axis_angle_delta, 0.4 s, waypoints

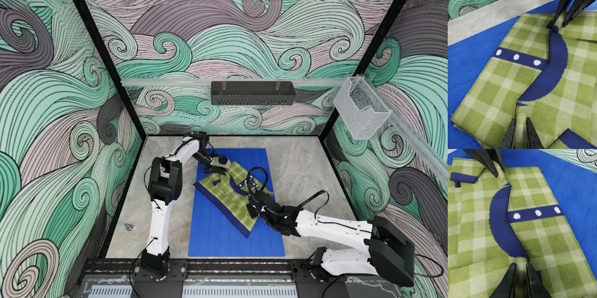R 253 -57 136, 74 29 -60, 45 -88 13, 11. L 381 56 131, -25 -76 -61, -90 41 -15, 11. Camera -135 57 899, 65 0 -76, 0 -100 0

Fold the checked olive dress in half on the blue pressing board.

right position: 0.0 0.0 0.0; rotation: 0.82 -0.19 -0.53 0.1; gripper: 0.0
left position: 0.0 0.0 -0.2; rotation: 0.87 0.48 0.04 0.7; gripper: 0.0
